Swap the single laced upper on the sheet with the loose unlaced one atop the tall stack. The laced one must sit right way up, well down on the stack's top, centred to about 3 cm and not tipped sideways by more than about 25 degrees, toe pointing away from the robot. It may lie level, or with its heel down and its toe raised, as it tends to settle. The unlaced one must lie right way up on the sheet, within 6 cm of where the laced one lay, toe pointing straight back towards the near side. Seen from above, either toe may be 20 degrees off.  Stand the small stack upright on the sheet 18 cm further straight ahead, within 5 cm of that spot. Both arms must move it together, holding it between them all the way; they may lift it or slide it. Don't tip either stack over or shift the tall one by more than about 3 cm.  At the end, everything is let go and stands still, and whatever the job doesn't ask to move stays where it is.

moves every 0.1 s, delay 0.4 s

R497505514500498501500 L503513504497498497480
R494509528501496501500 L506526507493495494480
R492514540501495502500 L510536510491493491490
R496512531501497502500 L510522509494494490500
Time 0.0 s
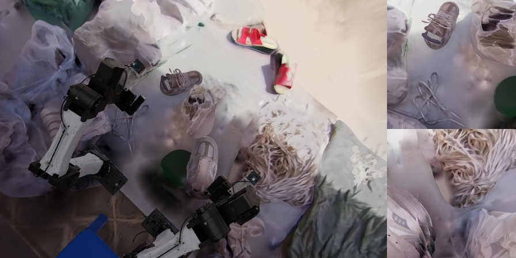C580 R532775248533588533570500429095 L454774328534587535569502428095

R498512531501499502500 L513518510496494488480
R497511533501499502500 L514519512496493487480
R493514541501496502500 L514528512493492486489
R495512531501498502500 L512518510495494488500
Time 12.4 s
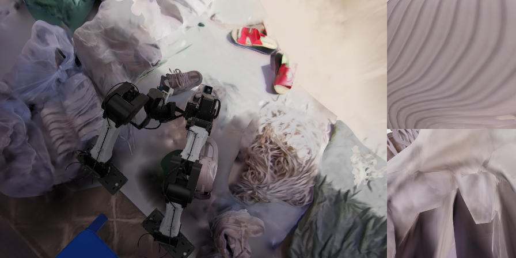C580 R506854332493587550595521476069 L492873330582557508557418506000

R493497503502498504490 L499507493497501502500
R493498503502498504490 L499507492497501502500
R494499502502498504490 L499507492497501502500
R494499502502498504490 L499507491497502502500
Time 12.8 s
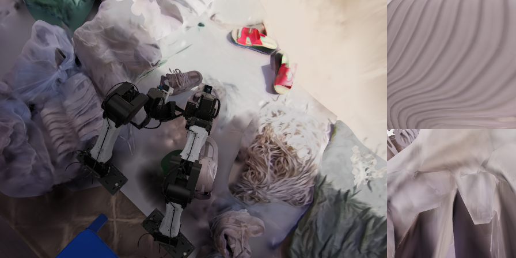C580 R505853332494586550595521476069 L492873331582557509557418505000

R494499502501498504490 L499508491497502502500
R494499501501498504490 L499508490496502502500
R494499502501498504490 L499508490497502502500
R494499501501499504490 L499508490496502502500
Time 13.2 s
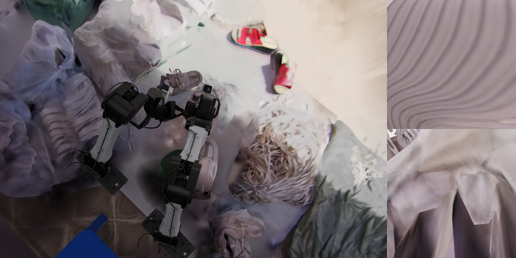C580 R505853333493586551595521476069 L492873332582557510557418505000

R494500501501498504490 L499508490496502502500
R494500501501498504490 L499508490496502502500
R494500501501498504490 L499508490496502502500
R494500501501498504490 L499508490496502502500
R496500503501498504490 L501508492496502502500
R498500505502498504490 L503508494496502502500
R503500510502498504490 L509508499496502502500
R508502514502499504490 L513510502495502502500
R513506518502498505490 L518512505494503503500
R515514520500498506490 L519517505493503505500
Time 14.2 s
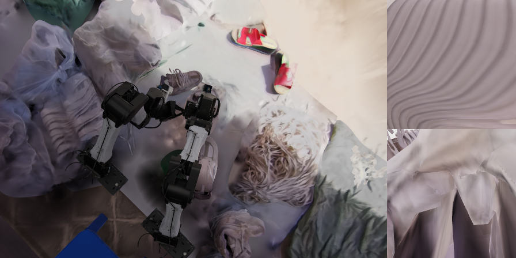C580 R505853333493586551595521476068 L492873332582557510557418505000

R517525521498497507490 L521523503491503506500
R519532519497496507490 L522530500489504507500
R520535518496496507490 L524533498487505508500
R521534518496496506490 L526533497487505508500
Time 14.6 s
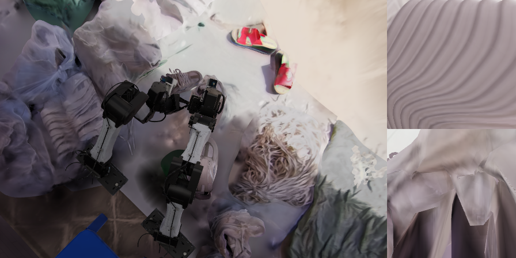C580 R511845339496582557595521476068 L499869341584553515553415501000

R521533518496496506490 L525532497488505507500
R519533517496496506490 L524532496488505507500
R516536513496496506490 L521535492488505507500
R513538510495497506490 L519538488488506507500
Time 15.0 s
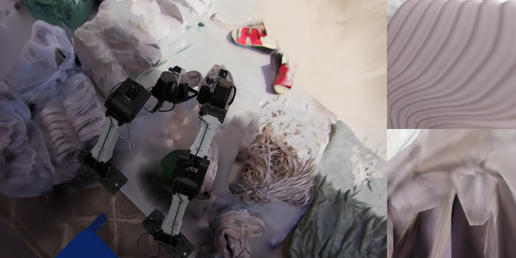C580 R519845348495580560594524476068 L507868351584552517553415501000

R506538502494497505490 L512538479488506507500
R503540499494497505490 L509540476488506507500
R502540498495496505490 L508540475488506506500
R500538498496496505490 L507538476489506506500
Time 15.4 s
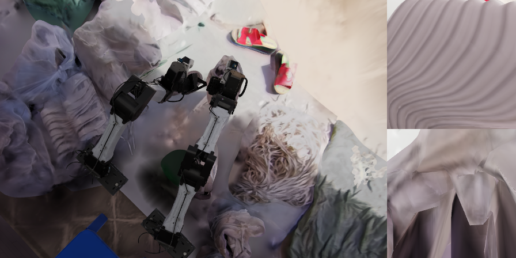C580 R529845358494578563594526477068 L517868362583553517553415501000

R498539496496496505490 L504538474490506505500
R495539494496497505490 L501538471490505505500
R494540494496496505490 L501539471491505504500
R494541494497497505490 L501540472491505504500
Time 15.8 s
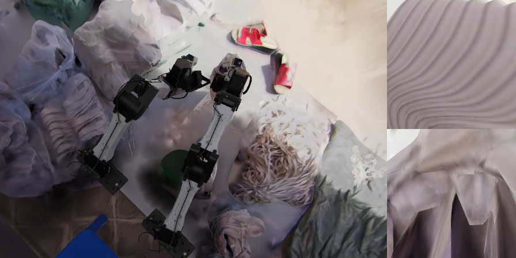C580 R532847361494578563593526476068 L520870364582554516555416502000

R494539494497497505490 L501538472492506504500
R494539495498497505490 L502537472492506504500
R494539495498497505490 L502536472492506504500
R494541495498497505490 L501537472492506504500
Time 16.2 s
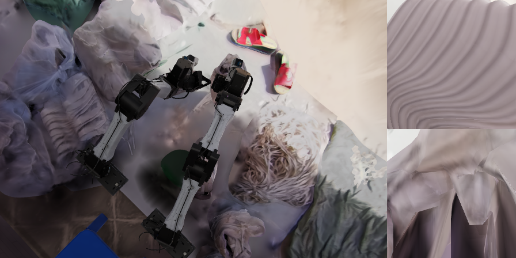C580 R533849361494578562593527476068 L520872365582555515555417504000

R494542495498497505490 L501537471492506504500
R493540495498497505490 L501535471492506504500
R493538495498497505490 L500533471492506504500
R494536495498497505490 L500531471492506504500
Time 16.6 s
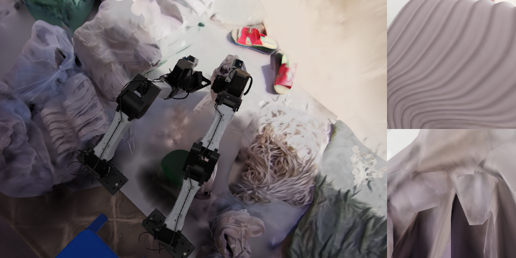C580 R533851361494578562593527476068 L520875365582555515556417504000

R494535495498497505490 L501530471493506504500
R494535495498497505490 L501529471493506504500
R494532495498497504490 L501527472493506503500
R494523498499497503490 L502518476494505502500
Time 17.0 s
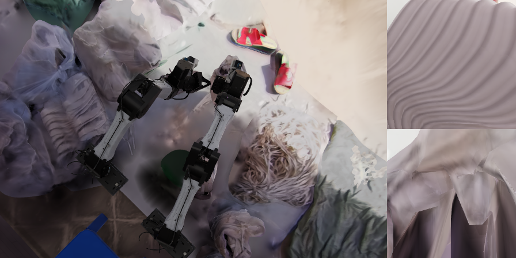C580 R533853361494578562593527476068 L520877365582556515556417505000

R495510502501497502490 L504505482496505500500
R495505502501498502490 L505500485497505499500
R496505501 L505499486497505499500
R496504501 L505499486497505499500
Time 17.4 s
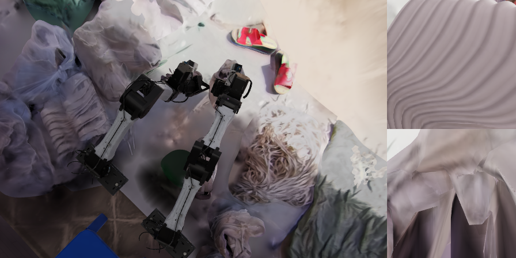C580 R533860359491579560593529476067 L519884362580559513558419507000

R496504500 L504499487497505499500
R496504499 L505499487497505499500
R496504499 L505498487498505499500
R496504499 L505498487498504499500
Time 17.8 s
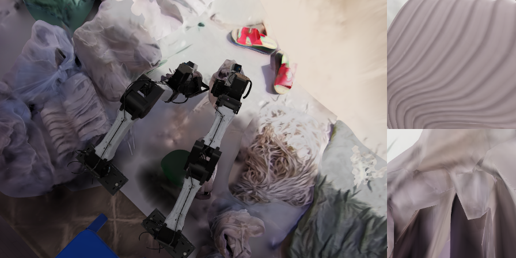C580 R532860359491579561593529477067 L519885361579560512559420508000

R496503499 L505498488498504499500
R496503498 L505498488498504499500
R496503498 L504498488498504499500
R496503497 L504498488498504499500
R496503497 L504498488498504499500
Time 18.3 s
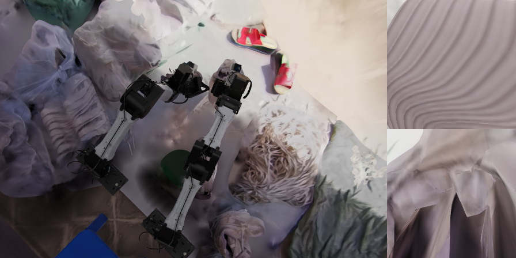C580 R533860360491578562593529478067 L519885361579560512559420508000

R496503497 L504498488498504499500
R498505497 L503498488498504499500
R500507496 L502498489498504499500
R502508496 L494498490498504499500
R504510495 L487498492498504498500
R504510495498500502507 L476488491498505499514
R504510494 L468475497500503499505
R504510492 L457462514503498499500
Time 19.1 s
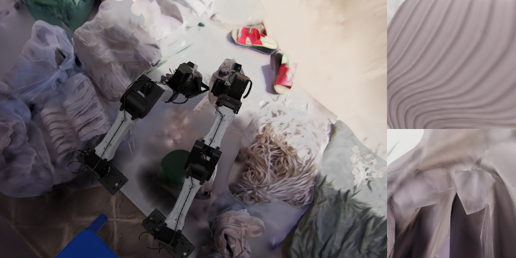C580 R533860360490578562593529478067 L519885361579560512559420508000

R506510491497501500500 L466456529507495498500
R509510489496502499514 L465453537513498501509
R513510488495503497507 L460458533516503505509
R518512486494504494500 L462469526513503507506
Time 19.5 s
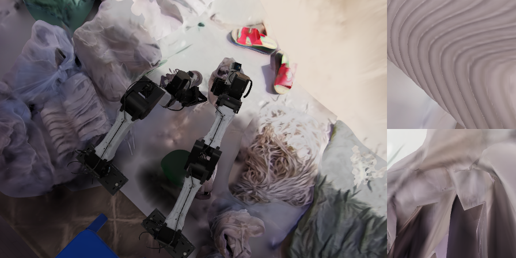C580 R532860362488576564593532480068 L514887348579561498561421509004

R521515485492505492508 L463474525514506509510
R521515485492505492510 L464480525516508512510
R519514486492505492516 L463481524517511514515
R517513488493504492510 L463476529520512514510
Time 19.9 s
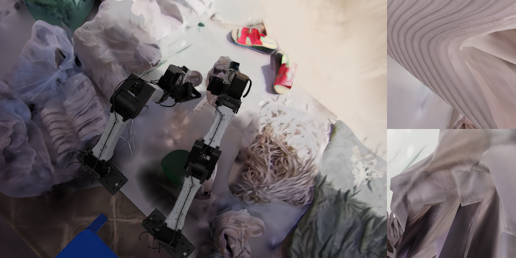C580 R528859363480573566591539485077 L508877351580561498561420500009

R518496487495505493506 L463475532521512514514
R517476488498504493500 L463477531520511514510
R514464490500504494500 L464481528517508513506
R515449492502504494500 L463484526517507513509
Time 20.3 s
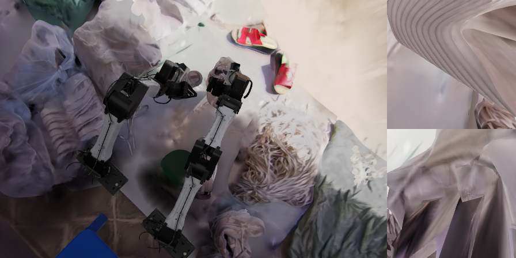C580 R529860362480574565591538484089 L503874350575566493565425487023

R517438495505504493500 L463484526517507514509
R516441496505504494500 L465483529517506513505
R517442491504504494500 L466481531518507512509
R516445487503505494500 L464481531518507512509
